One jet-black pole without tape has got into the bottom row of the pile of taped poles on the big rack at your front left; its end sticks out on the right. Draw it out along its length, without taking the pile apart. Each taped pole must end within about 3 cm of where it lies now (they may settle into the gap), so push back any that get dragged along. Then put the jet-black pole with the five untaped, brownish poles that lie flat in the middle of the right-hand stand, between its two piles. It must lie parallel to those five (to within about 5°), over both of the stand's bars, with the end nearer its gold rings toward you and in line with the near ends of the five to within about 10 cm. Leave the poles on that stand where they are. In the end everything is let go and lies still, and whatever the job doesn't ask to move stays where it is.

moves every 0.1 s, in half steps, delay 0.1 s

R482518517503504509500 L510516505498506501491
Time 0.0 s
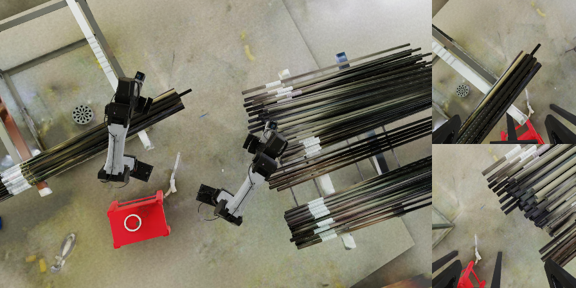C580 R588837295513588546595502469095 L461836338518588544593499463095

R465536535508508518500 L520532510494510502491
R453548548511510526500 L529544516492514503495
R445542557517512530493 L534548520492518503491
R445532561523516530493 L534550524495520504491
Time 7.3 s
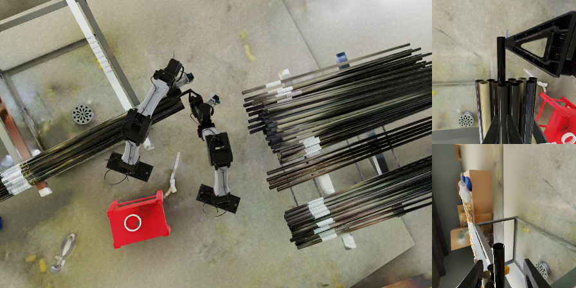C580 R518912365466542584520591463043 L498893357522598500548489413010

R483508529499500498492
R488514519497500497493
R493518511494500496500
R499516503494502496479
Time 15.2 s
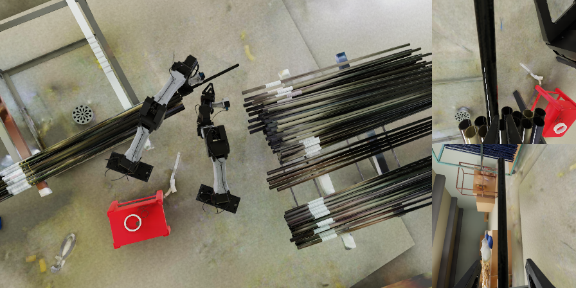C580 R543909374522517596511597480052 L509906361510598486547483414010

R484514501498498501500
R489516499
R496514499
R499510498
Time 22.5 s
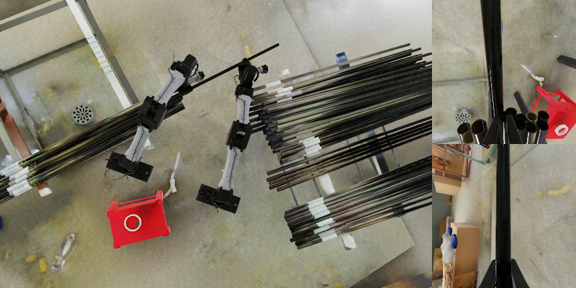C580 R591914413510548587529582451017 L509907363511598486548483414010

R548484505506506492500 L499502496
R548480505506506492500 L499502496
R547480503506506492500 L499502496
R546484499504506492500 L499502496
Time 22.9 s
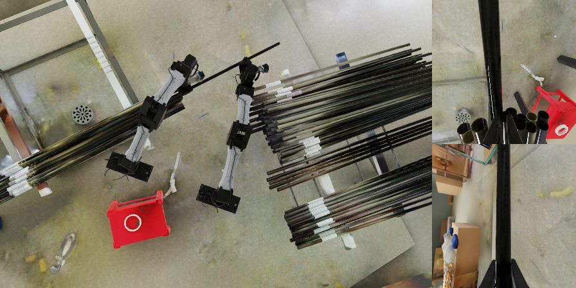C580 R591913414510547588529583452017 L509907363511598486548483414010

R546486497504506492500 L497502497
R546486497504506492500 L497502497
R546486497504506492500 L497502497
R546486497504506492500 L497502497
R546486497504506492500 L499502496
R546488497504506492500 L497502497
R546486497504506492500 L499502496
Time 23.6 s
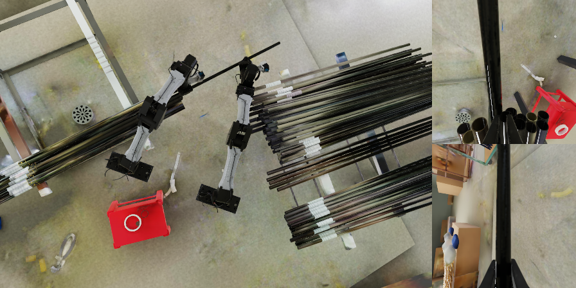C580 R591913414510547588529583452017 L509907363511598486548483414010

R541488497504506492500 L497502497
R539486497504506492500
R537486498504506492500
R537486498504506492500 L499502496
R537486498504506492500
R537486498504506492500
R537486498504506492500
R535486498504506492500
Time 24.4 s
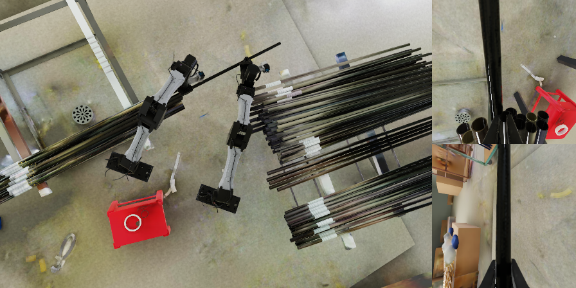C580 R592914414510547588529583452017 L509907363511598486547482414010

R534486499504506492500
R523484500504504494500 L497502499
R512484504504504494500 L496502499
R508482506505504496500 L496502499
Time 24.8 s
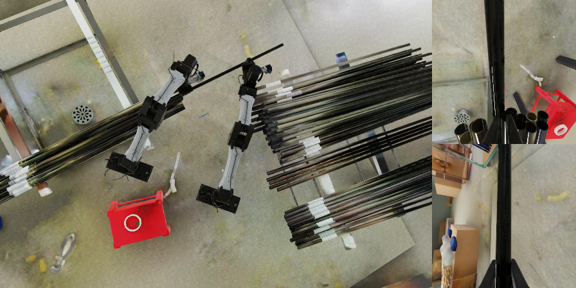C580 R596914413512548587529582451017 L509907363512598486547482414010

R508482506505504496500 L496502499
R508482506505504496500 L496502499
R508482504505504496500 L496502499
R508482504505504496500 L497502499
